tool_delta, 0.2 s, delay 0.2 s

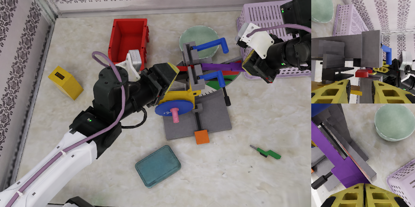R 151 646 386, -52 79 33, 53 -2 85, 0. L -35 605 347, 72 30 62, 34 -94 7, 23. Camera 853, -12 91 41, 99 13 0

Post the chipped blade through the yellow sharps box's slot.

R476487513507491505500 L502502501500501500499
